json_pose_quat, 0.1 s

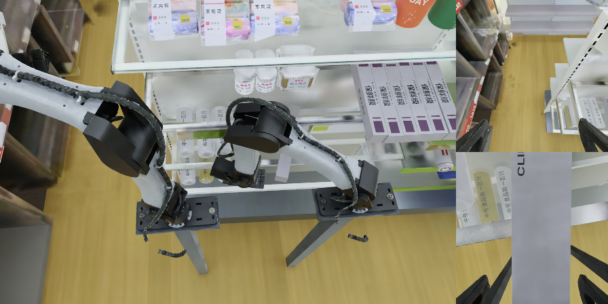R 191 31 27, 41 -8 -91, -20 -98 -1, 93. L 267 508 575, 84 1 -54, 1 -100 0, 93. Camera -256 122 1132, 44 -4 -90, -8 -100 0
{"right": {"position": [0.191, 0.031, 0.027], "rotation": [0.018, 0.972, -0.097, 0.211], "gripper": 0.093}, "left": {"position": [0.267, 0.508, 0.575], "rotation": [0.001, -0.878, -0.004, -0.479], "gripper": 0.093}}

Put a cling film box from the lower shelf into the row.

{"right": {"position": [0.189, 0.028, 0.025], "rotation": [0.020, 0.974, -0.096, 0.205]}, "left": {"position": [0.267, 0.508, 0.576]}}
